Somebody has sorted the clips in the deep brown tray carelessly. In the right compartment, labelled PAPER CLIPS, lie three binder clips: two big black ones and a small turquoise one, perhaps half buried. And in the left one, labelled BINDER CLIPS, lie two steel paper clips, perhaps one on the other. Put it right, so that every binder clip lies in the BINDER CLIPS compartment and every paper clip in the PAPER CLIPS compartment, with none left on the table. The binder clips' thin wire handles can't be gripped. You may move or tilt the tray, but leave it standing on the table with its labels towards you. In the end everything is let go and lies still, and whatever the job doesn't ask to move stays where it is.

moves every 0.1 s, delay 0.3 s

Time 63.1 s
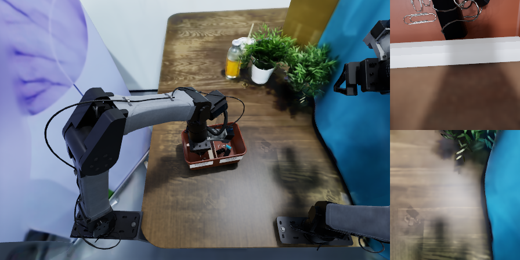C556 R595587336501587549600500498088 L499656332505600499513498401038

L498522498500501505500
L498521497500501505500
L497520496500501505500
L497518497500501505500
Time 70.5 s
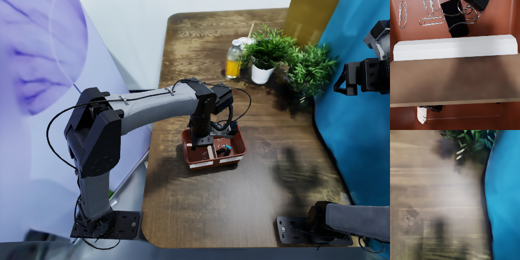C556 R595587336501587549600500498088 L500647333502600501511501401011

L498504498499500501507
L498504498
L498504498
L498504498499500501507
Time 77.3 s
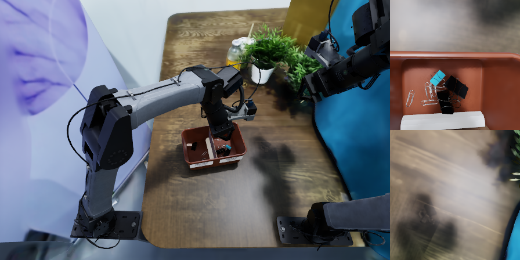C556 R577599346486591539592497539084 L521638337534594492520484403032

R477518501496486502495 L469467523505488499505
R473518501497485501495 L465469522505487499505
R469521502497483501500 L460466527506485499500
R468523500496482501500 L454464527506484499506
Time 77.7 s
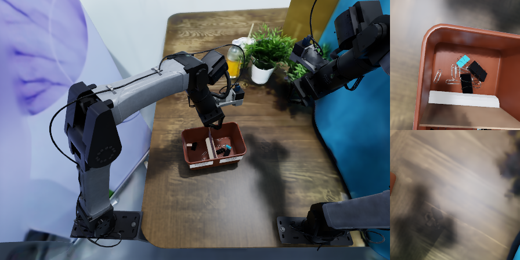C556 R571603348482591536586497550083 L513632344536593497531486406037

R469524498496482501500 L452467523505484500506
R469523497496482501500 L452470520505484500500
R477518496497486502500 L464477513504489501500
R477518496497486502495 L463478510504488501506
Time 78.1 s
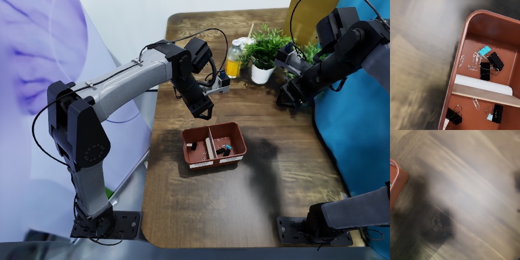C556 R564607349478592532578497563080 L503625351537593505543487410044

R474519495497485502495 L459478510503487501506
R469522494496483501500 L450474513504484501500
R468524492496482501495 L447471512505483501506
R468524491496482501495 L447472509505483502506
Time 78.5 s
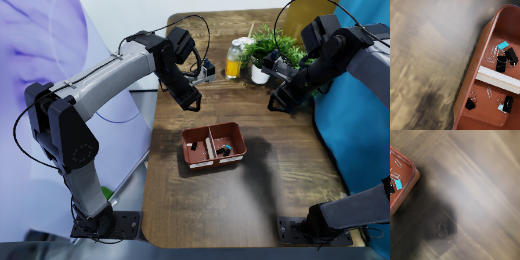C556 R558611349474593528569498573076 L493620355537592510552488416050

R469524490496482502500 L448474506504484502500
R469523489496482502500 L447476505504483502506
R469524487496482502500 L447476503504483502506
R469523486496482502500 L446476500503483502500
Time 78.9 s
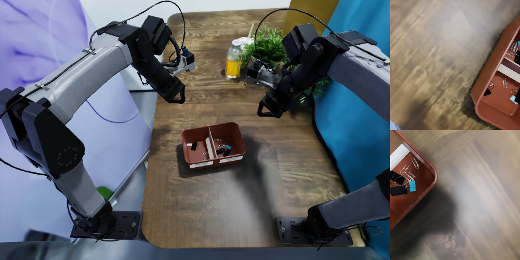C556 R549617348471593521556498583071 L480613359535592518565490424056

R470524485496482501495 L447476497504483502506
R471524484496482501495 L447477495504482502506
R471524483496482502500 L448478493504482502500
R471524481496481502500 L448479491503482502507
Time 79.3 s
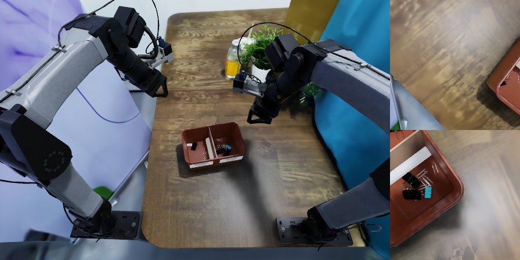C556 R541622346468593515541500591070 L466607361532591525576492435063

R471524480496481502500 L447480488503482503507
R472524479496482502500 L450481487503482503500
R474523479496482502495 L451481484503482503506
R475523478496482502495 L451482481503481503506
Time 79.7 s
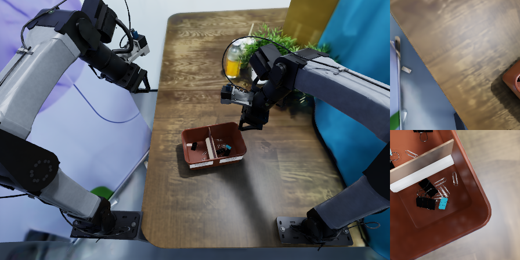C556 R533627342466594508525501597067 L452601359527591533586493449072

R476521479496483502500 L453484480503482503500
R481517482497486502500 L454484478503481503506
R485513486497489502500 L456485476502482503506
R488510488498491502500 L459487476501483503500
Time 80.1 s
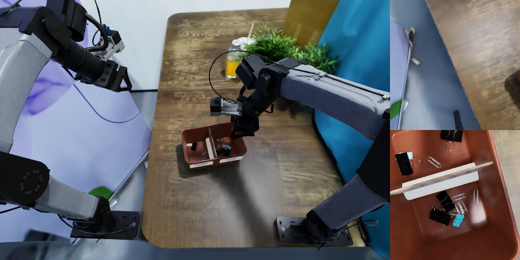C556 R526633338465594502509501600063 L438596356520590539593494464079

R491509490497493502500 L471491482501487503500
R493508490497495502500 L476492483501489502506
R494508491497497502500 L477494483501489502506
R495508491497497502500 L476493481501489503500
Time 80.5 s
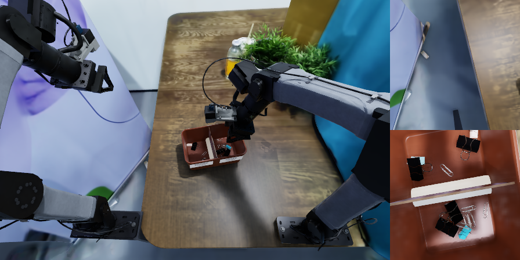C556 R522635336464593499499501600063 L427592350513589544598495479084

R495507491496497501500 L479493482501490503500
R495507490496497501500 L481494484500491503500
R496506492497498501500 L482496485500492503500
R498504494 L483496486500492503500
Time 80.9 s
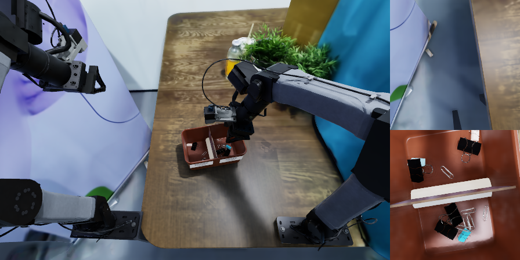C556 R522635336464593499498501600063 L423590347510588546599496487090

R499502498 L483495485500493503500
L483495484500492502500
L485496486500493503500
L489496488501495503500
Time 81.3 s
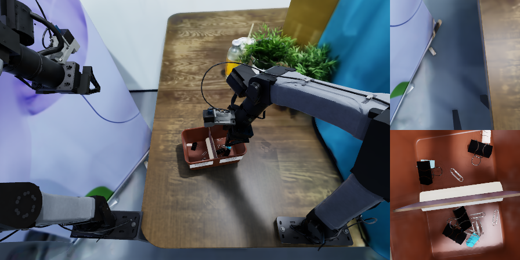C556 R521637334463593495496503600063 L420590345507588546600496492090

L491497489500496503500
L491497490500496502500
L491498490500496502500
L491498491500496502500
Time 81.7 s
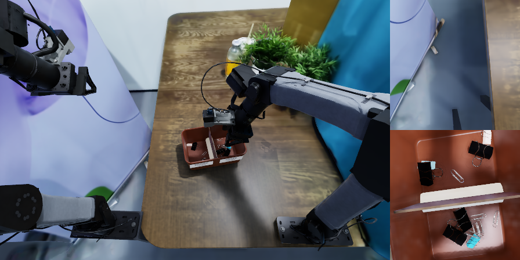C556 R521637334463593495496504600063 L418589344506588547600496495090

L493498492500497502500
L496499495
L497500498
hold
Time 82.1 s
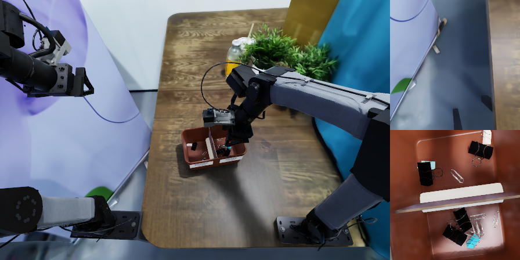C556 R520637334463593495496504600063 L417588342504588547600497497090

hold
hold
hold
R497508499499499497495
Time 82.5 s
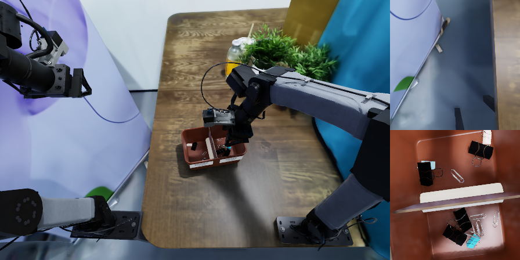C556 R520637334463593495496504600063 L416588341503588547600498498090

R493516499498497494495
R493529498497497490494
R496535501498497487494
R499524504501499490494
R501525506502500492494
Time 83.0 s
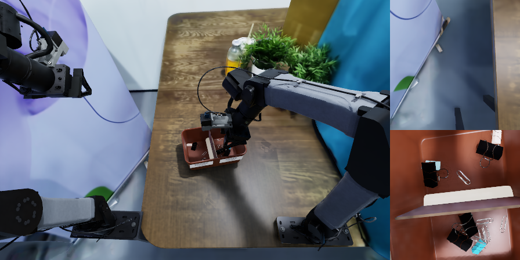C556 R519641332466594491493507599057 L416588341503588547600498498090

R501526507503501494500
R504529503501501493500
R506529501500502494500
R505523503501502496500
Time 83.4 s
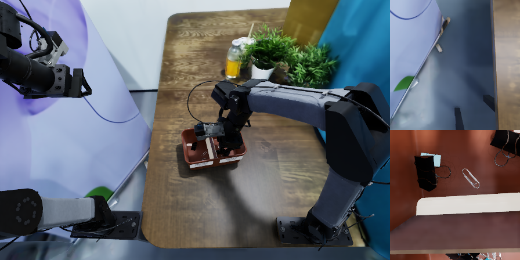C556 R517651332475596489490509599049 L416588341503588547600498498090

R505518504501502497500
R504515503501502498500
R504512504501502499500
R504508503
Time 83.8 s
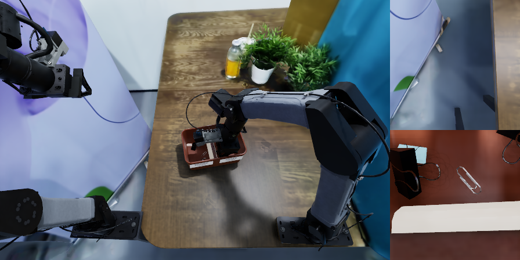C556 R517660333478597489489509599049 L416588341503588547600498498090

R504507503
R504509503
R504507503501502498500
R504506502501502498500
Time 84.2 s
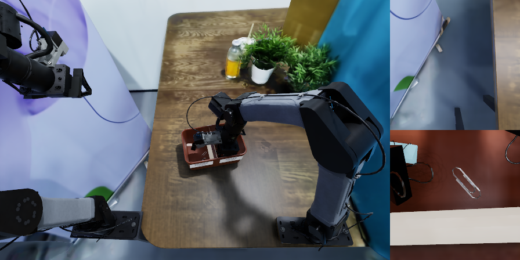C556 R517663333478597490489507599048 L416588341503588547600498498090

R505506501500502498500
R505506501500502498500
R505506501500502498500
R505506501500502498500
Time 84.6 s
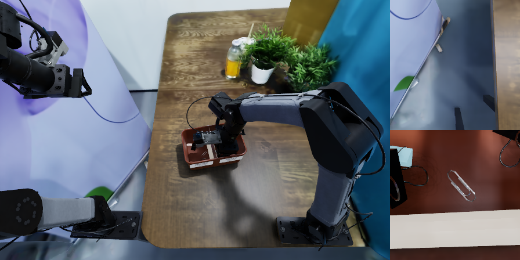C556 R517663334477597491489506599048 L416588341503588547600498498090

R505506501500502498500
R505506501500502498500
R506506501499502497495
R506506500499502497495
R505505500499502498494
R505505499499502498494
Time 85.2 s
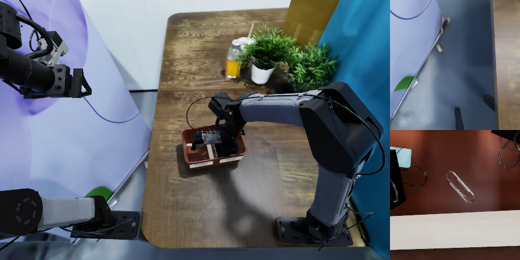C556 R516663334477597492489506599047 L416588341503588547600498498090

R505505498498502498494
R505505496498502498494
R504505496498501498494
R503504496498501498494
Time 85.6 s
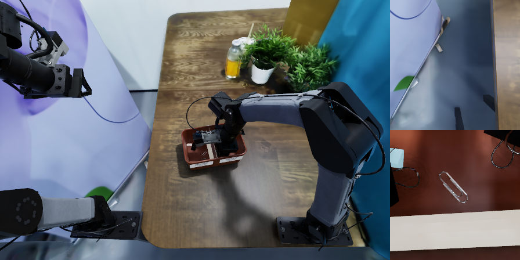C556 R516663335477597494490504599039 L416588341503589546600498498090

R503504496498500498494
R503504496498500499494
R503504496498500499494
R503504496498500499494
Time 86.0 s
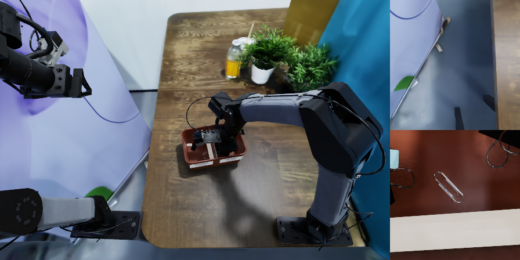C556 R516663335477597494491504600031 L416588341503589546600498498090

R503504495498500499494
R503504495498500499494
R503504496498500499494
R503504496498500498494
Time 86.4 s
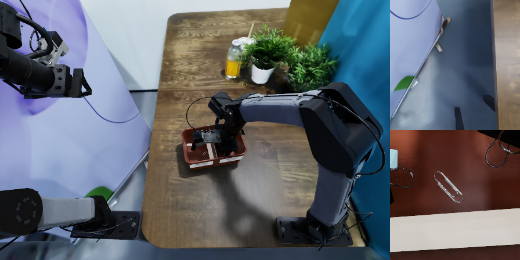C556 R516663335477597494491503600023 L416588341503589546600498498090

R503504497499500498494
R503504497499500498494
R503504498499500498495
R504504498499500498495
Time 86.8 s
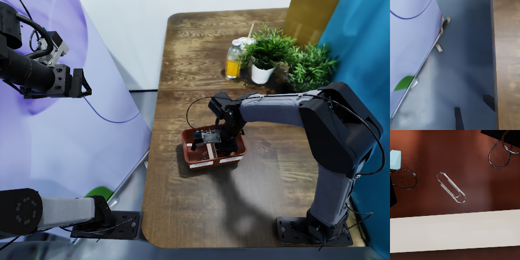C556 R516664335476597494491504600017 L416588341503589546600498498090

R503500498499500498507
R502496499
R502497499
R501497500
R501497501
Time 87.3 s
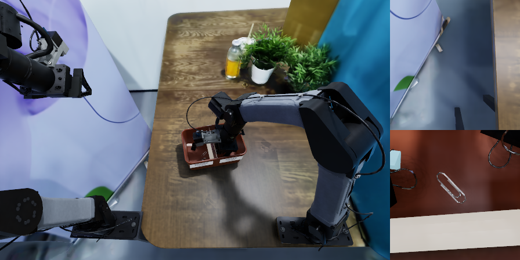C556 R516663335476597493491505600017 L416588341503589546600498498090

R500497502
R501497502
R500497502
R500497503
R499497503
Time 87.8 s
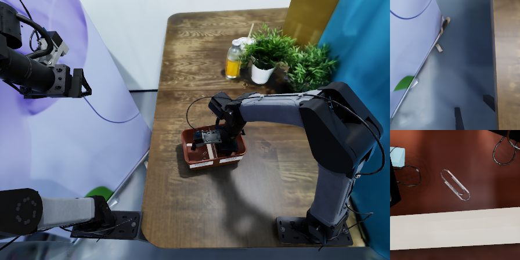C556 R517663334477597492492506599016 L416588341503589546600498498090

R499497504
R499497504
R498497504
R498497503
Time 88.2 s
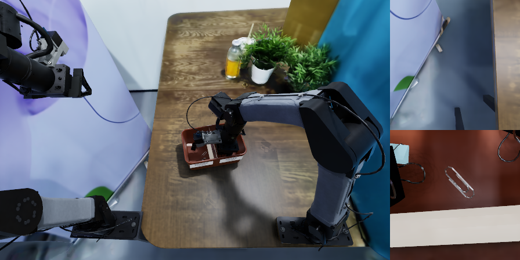C556 R517663334478597491492507599016 L416588341503588547600498498090

R498497503
R498488503
R499478503
R497479504
R492481508504499504507
R491483509505499506500
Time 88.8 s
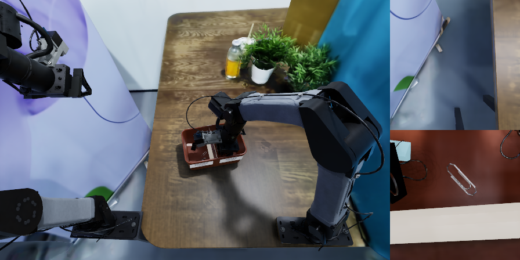C556 R518663333481598490492509599015 L416588341503588547600498498090

R491484508504500506500
R491484506504499506507
R491484505504499505500
R489478509505499506500
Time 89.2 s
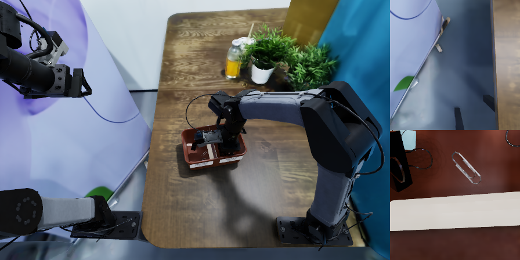C556 R519662333483598489492510599012 L416588341503588547600498498090

R488473512506499507507
R488463512507499507500
R489456510506499507500
R491448507505499506507
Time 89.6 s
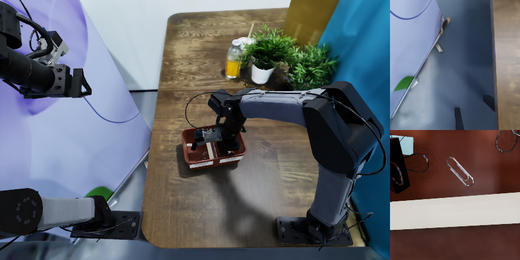C556 R518659335481598492492507599009 L416588341503588547600498498090

R492443505504499505500
R492445501502499504500
R491448499501498503507
R479463494499496503500
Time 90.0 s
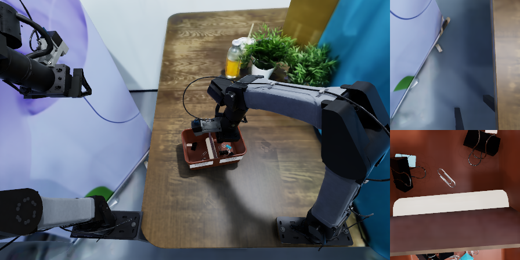C556 R516646337478598495492503600006 L416588341503588547600498498090

R465476489497493504500
R468491489496494503507
R466505488494494502500
R464511487492494501500
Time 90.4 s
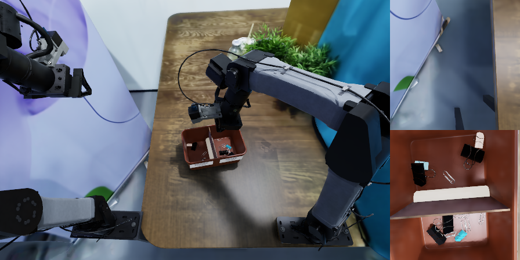C556 R513629337477597496489501599003 L416588341503588547600498498090

R458511484491493501507
R456511482491493501500
R466523482490495500500
R476534482490496498500
